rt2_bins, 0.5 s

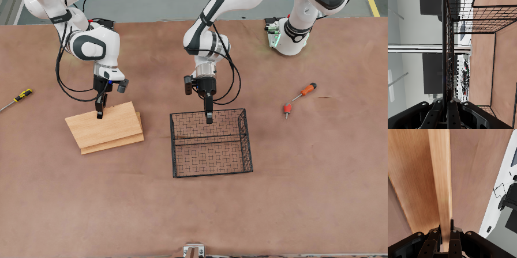R 438 -384 122, 71 -26 -65, 70 16 70, 13. L 499 80 187, 99 4 -11, -10 -2 -99, 4. Camera 858 30 1040, -36 -1 -93, 1 100 -2

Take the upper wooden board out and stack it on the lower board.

0 128 128 128 128 128 128 255 127 128 113 128 123 128 255
